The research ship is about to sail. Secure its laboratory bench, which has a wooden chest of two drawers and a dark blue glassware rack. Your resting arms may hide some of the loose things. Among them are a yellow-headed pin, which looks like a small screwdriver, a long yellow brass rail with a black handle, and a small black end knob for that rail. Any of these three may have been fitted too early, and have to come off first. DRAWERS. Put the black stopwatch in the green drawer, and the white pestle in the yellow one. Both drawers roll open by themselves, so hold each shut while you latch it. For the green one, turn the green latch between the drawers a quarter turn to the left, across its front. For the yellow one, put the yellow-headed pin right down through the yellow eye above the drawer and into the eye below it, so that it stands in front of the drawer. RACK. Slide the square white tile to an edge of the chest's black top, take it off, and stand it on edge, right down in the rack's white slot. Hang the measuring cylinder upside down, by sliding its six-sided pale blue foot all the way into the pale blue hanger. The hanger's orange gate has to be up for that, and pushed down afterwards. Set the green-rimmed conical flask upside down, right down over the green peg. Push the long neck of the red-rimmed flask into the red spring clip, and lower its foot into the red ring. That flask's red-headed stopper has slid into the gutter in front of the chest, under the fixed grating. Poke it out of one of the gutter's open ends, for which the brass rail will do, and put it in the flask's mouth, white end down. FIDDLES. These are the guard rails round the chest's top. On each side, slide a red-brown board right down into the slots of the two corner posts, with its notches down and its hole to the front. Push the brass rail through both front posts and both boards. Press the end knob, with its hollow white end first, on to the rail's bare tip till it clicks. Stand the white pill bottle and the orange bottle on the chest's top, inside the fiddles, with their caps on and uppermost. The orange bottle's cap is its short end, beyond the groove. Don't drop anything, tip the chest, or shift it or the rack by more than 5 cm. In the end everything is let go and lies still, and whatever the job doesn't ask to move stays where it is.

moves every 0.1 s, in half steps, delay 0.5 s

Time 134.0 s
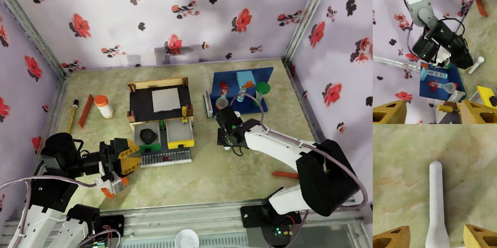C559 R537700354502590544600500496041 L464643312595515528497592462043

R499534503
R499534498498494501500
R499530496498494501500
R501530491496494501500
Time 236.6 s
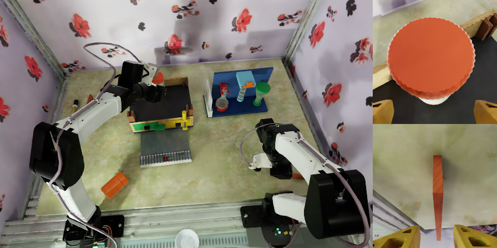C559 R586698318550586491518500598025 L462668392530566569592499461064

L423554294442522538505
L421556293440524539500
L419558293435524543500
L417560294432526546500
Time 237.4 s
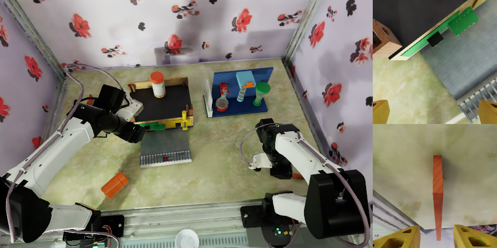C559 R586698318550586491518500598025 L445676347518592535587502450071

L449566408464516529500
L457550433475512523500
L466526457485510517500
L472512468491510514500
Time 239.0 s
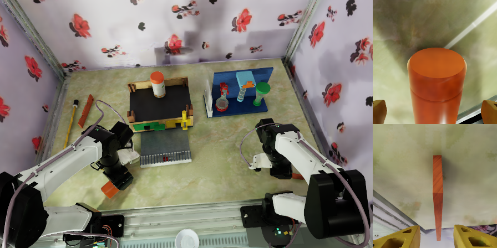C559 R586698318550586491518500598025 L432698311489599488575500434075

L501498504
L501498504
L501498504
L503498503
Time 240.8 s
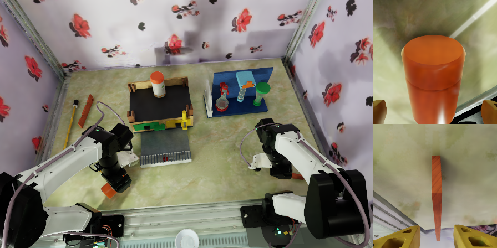C559 R586698319550586492518499598025 L431698310488598487575500434075

R519524499499498496500 L499532503
R519520499 L498530501
R516516498 L498526501498500501500
R514516492494498496500 L497524497
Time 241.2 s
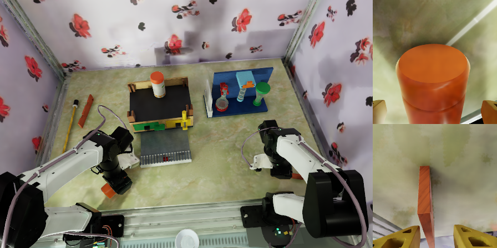C559 R588703320549587495516496599025 L431703310489599489574501432075

R515516488491500495500 L495522493494500502500
R513516484491502495500 L491522488493500503500
R511514485491502495500 L493520492493500503500
R510512487494500496500 L495516493
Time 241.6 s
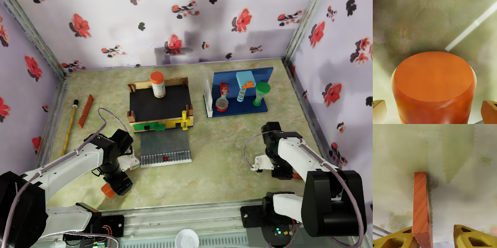C559 R589706320548587496516495599025 L430706310490599490574501432075

R512508491494500496500 L496514495
R510508492494500496500 L497514497
R510506492494500496500 L497514497
R509506494494498496500 L497514497
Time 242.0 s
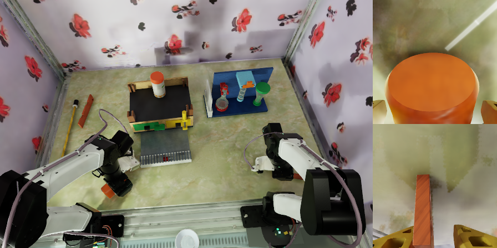C559 R590707320548587495517496599025 L430707309489599490574501432075

R508506493496498495500 L497512497
R507504495 L497506499
R504502499
hold
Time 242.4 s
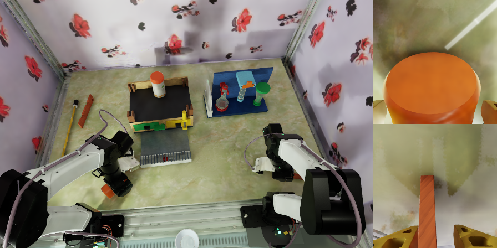C559 R590707319548587494517497598025 L430707309489599489574501432075

hold
hold
R500500500500500500475 L499500498500500500460
R500500500500500500475 L499500498500500500460
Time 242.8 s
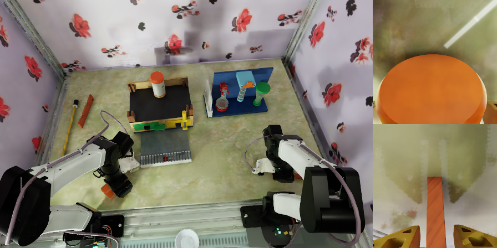C559 R591708318550586493516498599025 L430709309489599488574500432075

R500500500500502500491 L499500498500500500460
R499500498500502500494 L500500500500500500460
R499500498500502500494 L499500498500500500460
R500500500500500500494 L500500500500500500460
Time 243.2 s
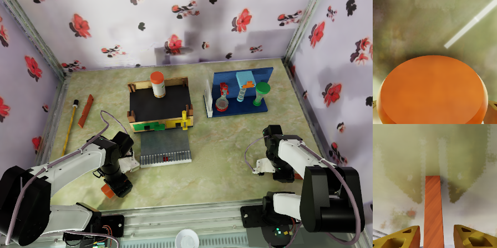C559 R591708318550586493516498599009 L430709309489599488574500432057

R500500500
R500498500
hold
R498498501
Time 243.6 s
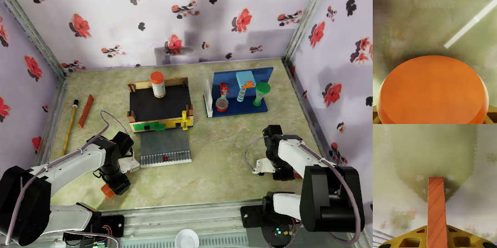C559 R591708318550586493516499599007 L430709309489599487574500432051

R500498500 L496488491496500501490
R500500500 L493476481493500503490
R498498501 L496446489497496503490
R500500500 L499418498501494502490
R500500500 L522394550528484494490
L537384589549476487490
L552382621567466480490
L558380643581458477490
L567376659590456471490
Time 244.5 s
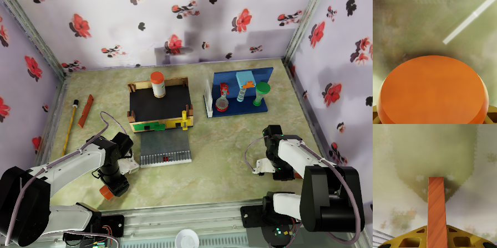C559 R591708318550586493516499599007 L429707307487598485574499432051

L572368674599454468490
L575356685606452463490
L579344690612450458490
L579338690615450455490
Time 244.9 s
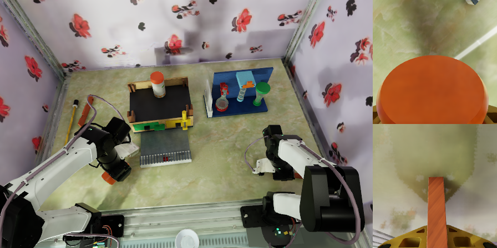C559 R591708318550586493516499599007 L434692320495600506580508440051

L580334692618450451490
L577338687618450450490
L575338679619450447490
L569352660611454450490
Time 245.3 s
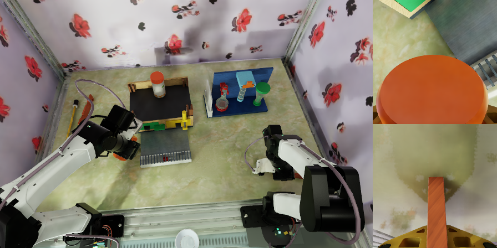C559 R591708318550586493516499599007 L443680340500590543590519460051

L563366643603456451490
L553388614588464457490
L547400593575472460490
L538420565560482466490
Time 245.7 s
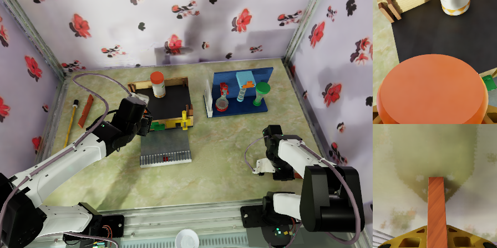C559 R591708318550586493516499599007 L453668364499563578597519485051

L530442544547488471490
L523458525532494479490
L518472514524496484490
L516470509521498488490
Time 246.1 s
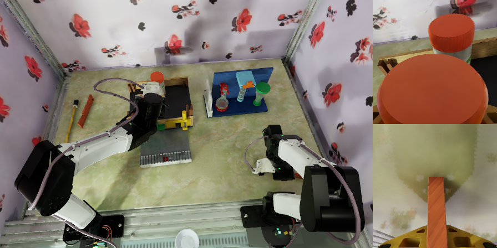C559 R591708318550586493516499599007 L462666383490534593599512506051

L513468506517498489490
L512468504515498490490
L512468504515498490490
L512468504515498490490
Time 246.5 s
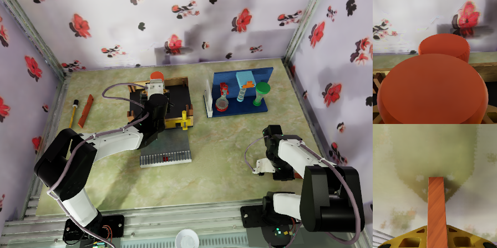C559 R591708318550586493516499599007 L465667389487523596599505512051

L512468504515498490490
L510470503513498490490
L508474503512498491490
L504480505509498494490
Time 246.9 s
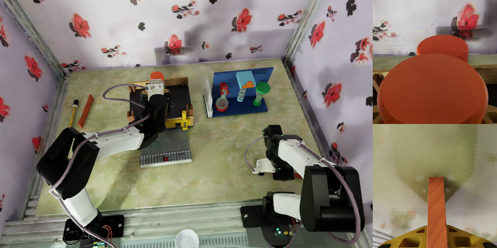C559 R591708318550586493516499599007 L465667390487522597599504512051

L503486503505500496490
L503492503
L503494503
L503494503
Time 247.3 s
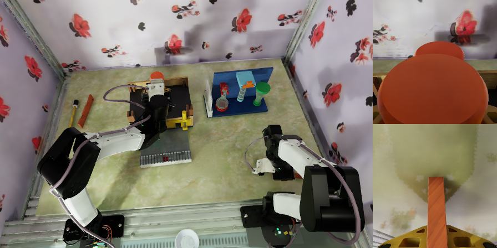C559 R591708318550586493516499599007 L466665390487518598599501513051

L503494501
L503494501
L503494501
L503494501
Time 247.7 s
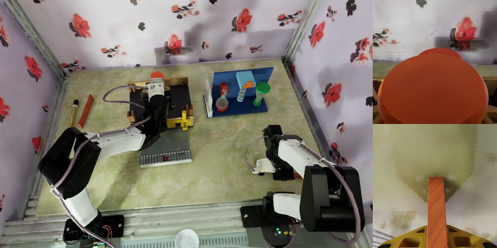C559 R591708318550586493516499599007 L466664390487516598599499514051

L503496501
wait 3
L502506499501500497490
L504510499
L504530499502502495490
L504546499
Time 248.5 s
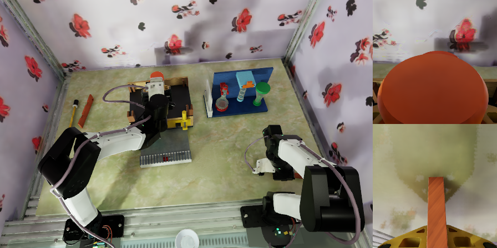C559 R591708318550586493516499599007 L466663390487515598599499514051

L503554497
L500560494
L499554492497502499490
L498548490
L498544490496502500490
L498544490
L498540490
